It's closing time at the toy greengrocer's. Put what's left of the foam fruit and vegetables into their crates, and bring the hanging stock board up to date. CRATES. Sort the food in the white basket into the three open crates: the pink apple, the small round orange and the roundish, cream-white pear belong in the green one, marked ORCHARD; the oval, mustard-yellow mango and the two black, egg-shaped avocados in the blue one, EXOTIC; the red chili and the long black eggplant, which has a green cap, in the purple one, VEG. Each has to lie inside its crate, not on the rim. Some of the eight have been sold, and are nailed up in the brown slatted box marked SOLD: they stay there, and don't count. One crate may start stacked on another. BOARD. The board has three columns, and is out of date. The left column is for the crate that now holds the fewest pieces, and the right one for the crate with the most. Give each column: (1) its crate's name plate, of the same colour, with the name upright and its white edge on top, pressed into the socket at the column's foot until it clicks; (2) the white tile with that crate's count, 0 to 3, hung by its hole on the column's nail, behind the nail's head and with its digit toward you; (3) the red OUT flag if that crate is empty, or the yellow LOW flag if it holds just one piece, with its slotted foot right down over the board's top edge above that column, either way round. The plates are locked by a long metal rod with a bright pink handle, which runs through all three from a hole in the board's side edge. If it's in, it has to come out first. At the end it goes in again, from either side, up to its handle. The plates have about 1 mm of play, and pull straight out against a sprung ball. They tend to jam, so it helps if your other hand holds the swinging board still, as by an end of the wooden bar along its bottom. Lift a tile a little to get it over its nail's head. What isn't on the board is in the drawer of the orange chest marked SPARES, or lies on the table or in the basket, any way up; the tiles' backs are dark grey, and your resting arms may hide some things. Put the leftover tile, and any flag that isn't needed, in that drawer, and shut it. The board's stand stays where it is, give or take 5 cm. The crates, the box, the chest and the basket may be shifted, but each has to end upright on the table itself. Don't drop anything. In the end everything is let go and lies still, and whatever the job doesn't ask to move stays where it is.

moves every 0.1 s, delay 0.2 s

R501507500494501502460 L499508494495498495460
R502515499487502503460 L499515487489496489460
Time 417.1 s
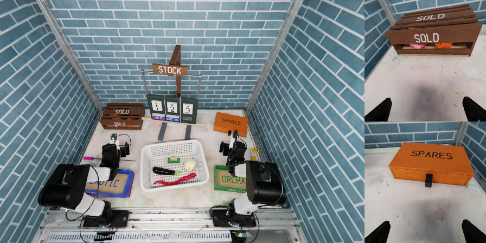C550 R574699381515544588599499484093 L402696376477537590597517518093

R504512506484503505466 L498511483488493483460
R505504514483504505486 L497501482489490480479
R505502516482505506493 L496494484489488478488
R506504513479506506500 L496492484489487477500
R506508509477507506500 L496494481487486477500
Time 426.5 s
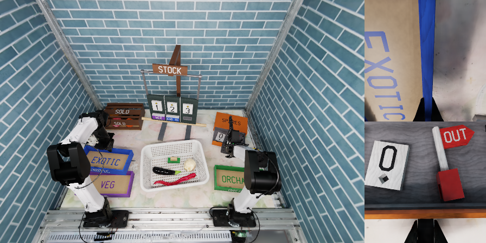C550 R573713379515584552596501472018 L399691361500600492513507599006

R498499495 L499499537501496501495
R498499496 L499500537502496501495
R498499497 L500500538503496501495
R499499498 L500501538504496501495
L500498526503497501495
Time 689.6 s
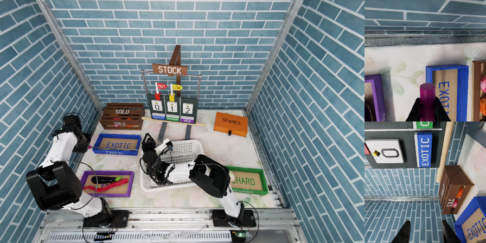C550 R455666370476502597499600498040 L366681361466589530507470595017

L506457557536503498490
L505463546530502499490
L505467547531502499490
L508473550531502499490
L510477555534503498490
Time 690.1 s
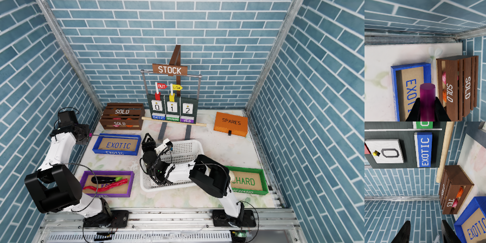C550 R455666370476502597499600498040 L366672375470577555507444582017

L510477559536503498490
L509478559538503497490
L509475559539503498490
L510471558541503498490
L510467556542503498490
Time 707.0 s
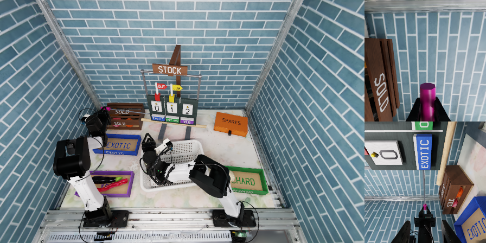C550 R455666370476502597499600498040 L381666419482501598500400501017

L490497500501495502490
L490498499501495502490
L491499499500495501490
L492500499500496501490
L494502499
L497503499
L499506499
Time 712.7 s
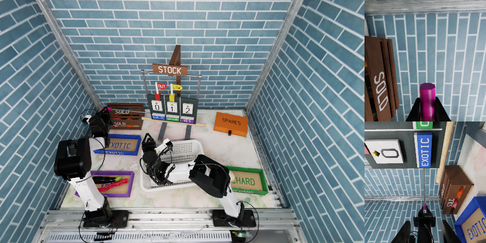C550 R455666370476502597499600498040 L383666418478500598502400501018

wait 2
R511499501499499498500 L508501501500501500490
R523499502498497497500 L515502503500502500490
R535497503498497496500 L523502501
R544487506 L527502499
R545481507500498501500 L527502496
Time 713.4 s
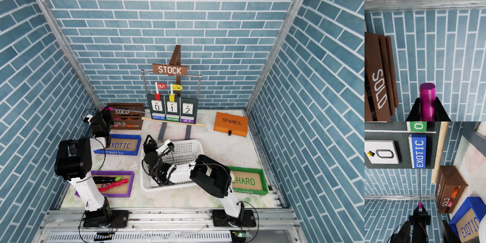C550 R459670370475505597503600496040 L386665419479500598502400500018

R531484504 L518501497
R530487504500498501500 L517500497
R532489504 L518501497
R541491505499499500500 L522501496
R532489504 L518501497
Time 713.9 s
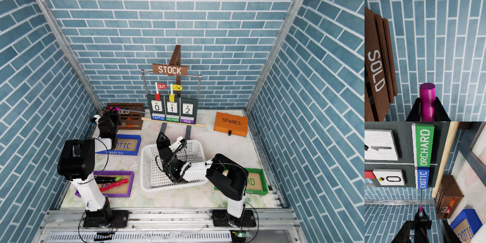C550 R474666372475507597504600494040 L397666418481500598502400500018

R530488503 L517502497
R532491503 L518502496
R541493504499500501500 L523502496499498499490
R532491504 L518502497
R530490502 L517502497
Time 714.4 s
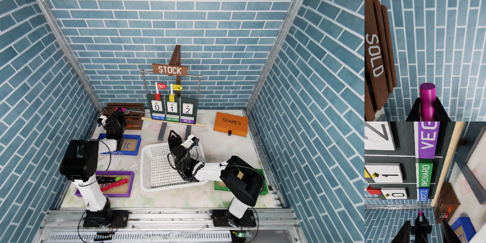C550 R489665375476508597505600493040 L406665417481499598502400500018

R532493502501500502500 L517502496
R542495503 L523502496
R531492503 L519502497
R530490502502501503500 L518503497
R531491501502501503500 L519502497
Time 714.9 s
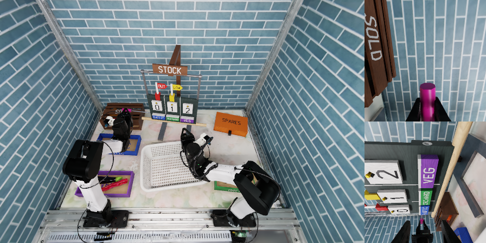C550 R505663377480508598503600492040 L416665415480499598502400500017

R541493502501502502500 L524502497
R532492501502502502500 L519502498
R529490501502501503500 L525502498
R531493501502502502500 L534501498
R540494501502503502500 L543501497500503499490
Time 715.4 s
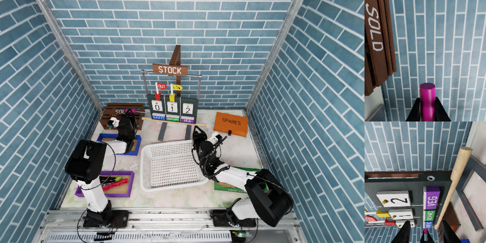C550 R519661379485506599501600494040 L420666414477500597502400500018

R531493500502503502500 L542500499500505499490
R529493499502502502500 L539500501500505499490
R530493500503503502500 L531500504500504500490
R536494500502505502500 L532500505500504500490
R533493500503504502500 L533500505500504499490
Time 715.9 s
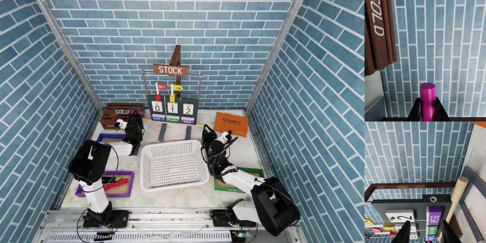C550 R533660380490505599499600495040 L430666411476500597502400501018

R525492499503503502500 L530500506500504499490
R520493498503502502500 L526500506501504499490
R516493498502502502500 L522500507501504499490
R514493498503501502500 L520500507501504499490
R512493498502501501500 L518500508501504499490
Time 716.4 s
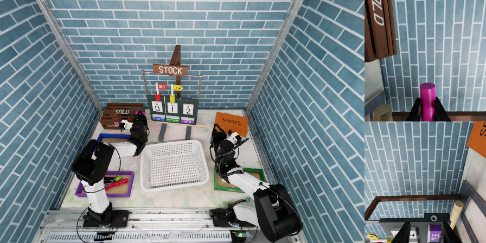C550 R546659381498503600498600496040 L437666409476500597502400501018

R508495498 L517500508501504499490
R504494498 L518500508501504499490
R501495498 L520500507500504499490
R501495498 L522500507500504499490
R501495498 L522500507500504499490
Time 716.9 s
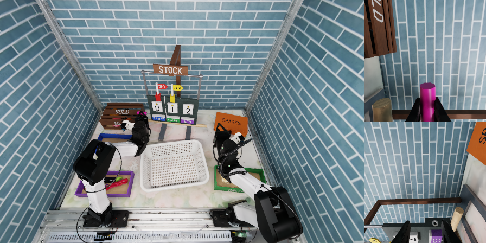C550 R549659381500503600498600497040 L439666409476500597502400501018

R501495498 L519500507501504499490
R501496498 L517500507501504499490
R501497498 L514500508501504499490
L514500508501504499490
L514500508501504499490
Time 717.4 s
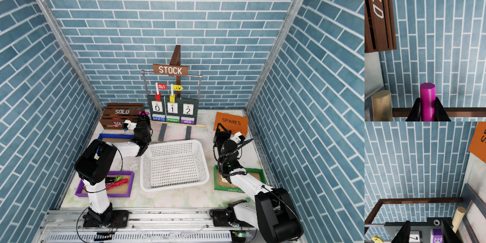C550 R549658380499502600497600498040 L441666409476500597502400501018

L514500508501504499490
L512500506501504499490
L510500503500504500490
L508500502500503500490
L507500501500503500490
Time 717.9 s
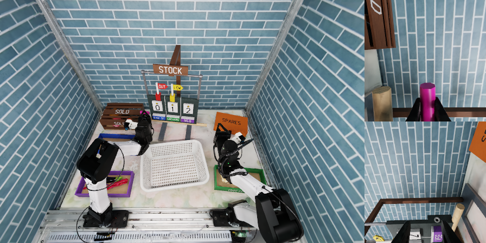C550 R549657380499502600497600498040 L443666411476500597502400500018

L507500501500503500490
L506499500500503500490
L506500500500503500490
L506500500
L506500500
L505500500
L505500500
L505500500
L505500500
L505500500
L505500500
L504500500
L504500500
L504500500
L504500500
L503500500
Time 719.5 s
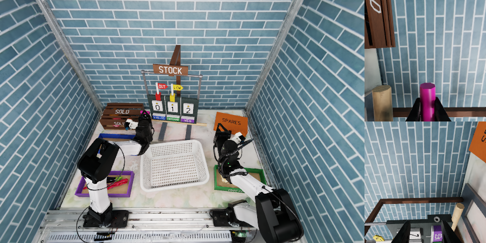C550 R549657380499502600497600498040 L443666411476500597502400500018

L497500500
L493499500
L493500500
L494500500500497500519
L494500500500497500519
L494500500500497500517
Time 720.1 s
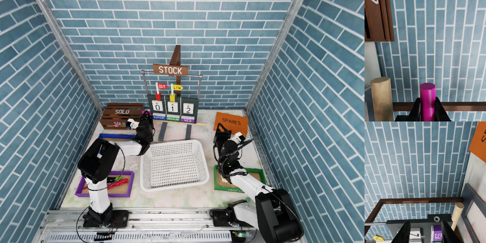C550 R549657380499502600497600498040 L446666411481500598502400500018

L482504500498492501500
L480505500498491501500
L479505500498490501500
L480506489498491501500
L483506478498493501500
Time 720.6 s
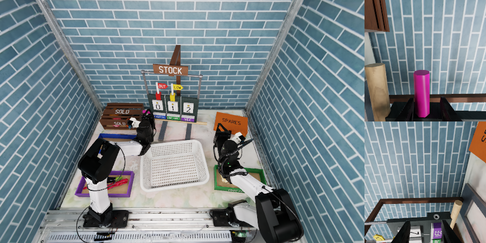C550 R549657380499502600497600498040 L450664411487498599501400498035

L485506469498494501500
L486502464499495500500
L481499464500496500500
L473501466500495500500
L471503475500494500500
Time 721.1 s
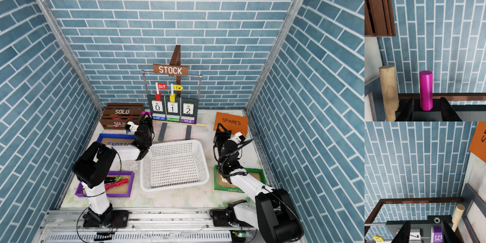C550 R549657380499502600497600498040 L448665403486500599502400500035

L474504479500495500500
L474505481499495500500
L473506481499494500500
L476504484499495500500
L479505487499495500500
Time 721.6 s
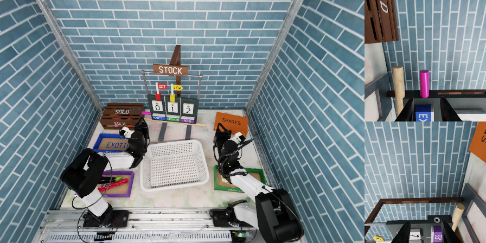C550 R549657380499502600497600498040 L442665394486499599501400499035

L481507489499495501500
L482507489499496501500
L482507489498496501500
L481506489498496501500
L483506490499496501500
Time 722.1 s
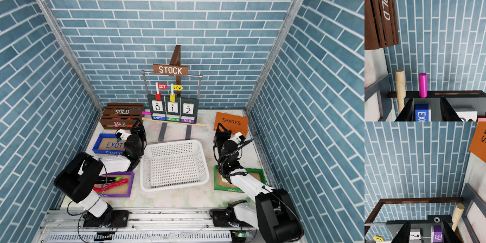C550 R549657380499502600497600498040 L439664390485498599501400498035

L486510493498496501500
L488511495497496501500
L489510496497496501500
L489510496497496501500
L489509496497496501500
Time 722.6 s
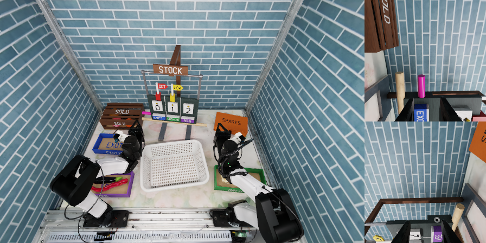C550 R549657380499502600497600498040 L437663388484498599500400498035

L489508497498497501500
L491505498499497501500
L495504499
L498501499
hold
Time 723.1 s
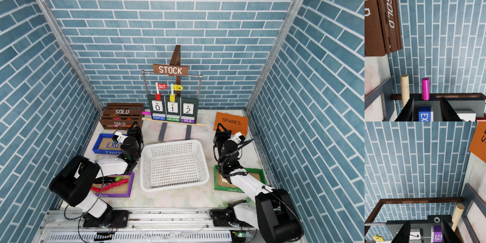C550 R549657380499502600497600498040 L435665387483499598501400499035

hold
hold
hold
hold
hold
hold
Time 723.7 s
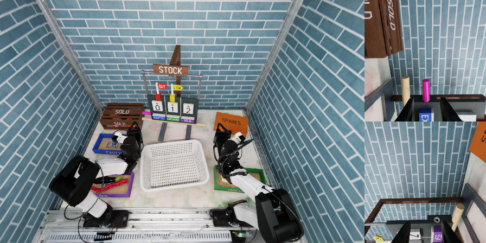C550 R549657380499502600497600498040 L434665387481499598501400499035

hold
hold
hold
hold
hold
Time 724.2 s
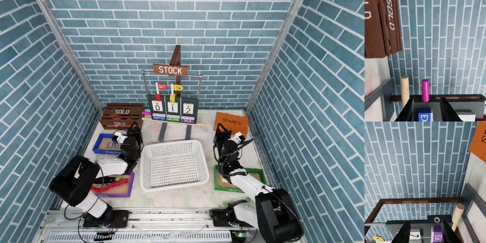C550 R549657380499502600497600498040 L434665387481499598501400499035

hold
hold
hold
hold
hold
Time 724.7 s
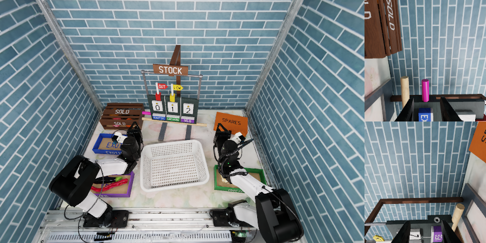C550 R549657380499502600497600498040 L434665387481499598502400499035

done
